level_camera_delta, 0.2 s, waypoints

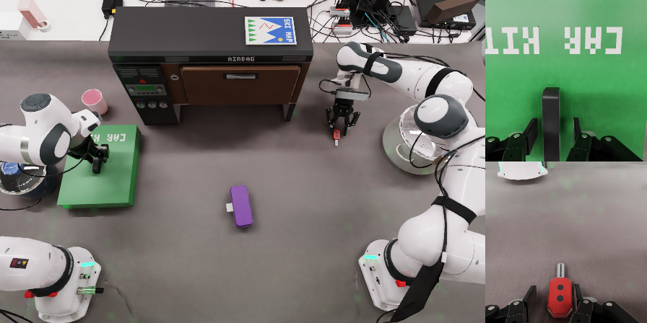R 426 1032 569, -9 57 -81, -99 -2 10, 48. L -486 963 406, 1 100 -2, 100 -1 5, 45. Camera 1049, 3 92 39, 100 -3 0

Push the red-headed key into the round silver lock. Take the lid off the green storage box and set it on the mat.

R494501499500501498499 L497503501502501501501
